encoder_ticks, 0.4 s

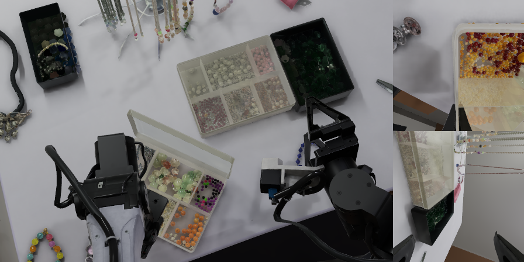R joints 25 44 10 9 34 -76, 276 -205 120, 92 -19 -35, 35 -6 94, 91. L joints -22 105 69 -60 6 -56, 273 99 37, -11 -6 -99, 56 -83 -1, 2. Camera 163 70 1007, 21 -12 -97, -51 -86 0
2335,2554,2162,2149,2437,1187,91,1794,3241,2839,1370,2119,1416,2

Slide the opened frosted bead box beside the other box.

2335,2554,2162,2149,2437,1187,91,1840,3262,2909,1369,2125,1203,0
